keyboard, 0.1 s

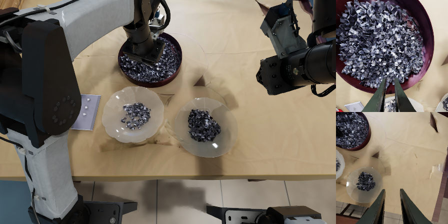R 210 356 241, -6 88 47, 96 -8 28, 32. L -68 487 383, 6 99 16, 93 0 -37, 19. Camera 549, -2 92 40, 100 2 0

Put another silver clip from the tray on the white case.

R> x1 L> f3 w1
